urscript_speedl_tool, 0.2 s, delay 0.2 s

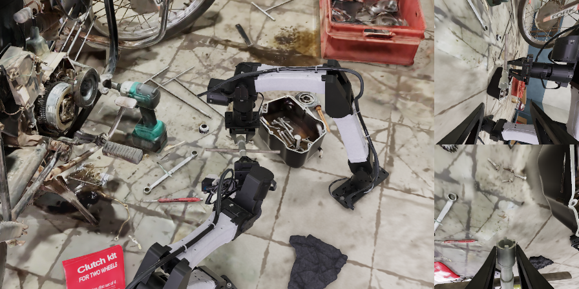R 72 1123 968, 0 100 -3, 100 0 2, 28. L 74 1056 799, -1 38 92, 0 -92 38, 69. Camera 1261, 0 76 65, 100 0 0

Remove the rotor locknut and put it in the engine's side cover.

speedl(in_tool([0.000, 0.001, -0.002, 0.00, 0.00, 0.00]), a=5) # right
rq_move(255) # right
speedl(in_tool([0.001, -0.001, -0.002, 0.00, 0.00, 0.00]), a=5) # left
rq_move(64) # left
